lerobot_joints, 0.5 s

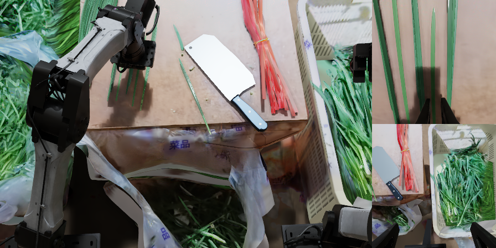R joints -13 76 98 -84 -5 -11, 273 -358 696, 46 -2 -89, -3 -100 1, 95. L joints -24 135 112 -56 -2 -13, 462 115 418, 19 -4 -98, -18 -98 1, 16. Camera -140 20 1419, 39 -2 -92, -5 -100 0
{"right_j1.pos": -13.2, "right_j2.pos": 76.3, "right_j3.pos": 97.6, "right_j4.pos": -84.0, "right_j5.pos": -4.9, "right_j6.pos": -10.6, "right_grip.pos": 100, "left_j1.pos": -23.7, "left_j2.pos": 134.8, "left_j3.pos": 111.8, "left_j4.pos": -56.2, "left_j5.pos": -2.2, "left_j6.pos": -13.5, "left_grip.pos": 17}

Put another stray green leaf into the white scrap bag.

{"right_j1.pos": -13.2, "right_j2.pos": 76.3, "right_j3.pos": 97.6, "right_j4.pos": -84.0, "right_j5.pos": -4.9, "right_j6.pos": -10.6, "right_grip.pos": 100, "left_j1.pos": -23.7, "left_j2.pos": 139.4, "left_j3.pos": 111.7, "left_j4.pos": -55.9, "left_j5.pos": -2.7, "left_j6.pos": -13.4, "left_grip.pos": 16}
